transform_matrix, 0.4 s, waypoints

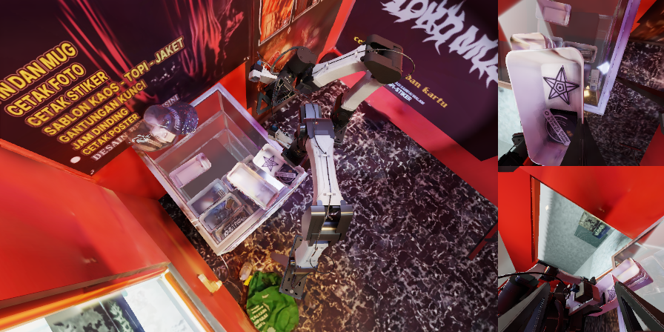R 282 -116 283, 18 98 10, 50 0 -87, 92. L 167 -20 161, 26 8 -96, -30 -94 -16, 2. Camera 196 300 1022, 9 -27 -96, -94 -33 0
right matrix: 0.849 0.496 0.184 0.282 -0.211 -0.002 0.977 -0.116 0.485 -0.868 0.103 0.283; gripper: 0.092
left matrix: 0.918 -0.301 0.257 0.167 -0.332 -0.940 0.084 -0.020 0.216 -0.163 -0.963 0.161; gripper: 0.002

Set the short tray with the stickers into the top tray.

right matrix: 0.849 0.496 0.185 0.282 -0.211 -0.003 0.977 -0.116 0.485 -0.868 0.102 0.283
left matrix: 0.873 -0.296 0.388 0.227 -0.299 -0.953 -0.053 0.060 0.385 -0.070 -0.920 0.173; gripper: 0.000
